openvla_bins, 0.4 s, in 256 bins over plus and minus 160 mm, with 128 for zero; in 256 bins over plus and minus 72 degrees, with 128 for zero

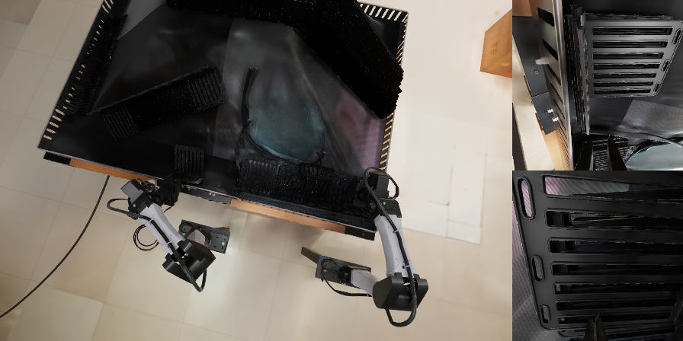R 413 75 1017, 7 -17 98, -22 96 18, 0. L -311 54 1000, 32 -38 87, 7 -90 -42, 11. Camera 1134, 0 -21 -98

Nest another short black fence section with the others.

165 182 81 137 100 127 61 128 128 128 128 128 128 29
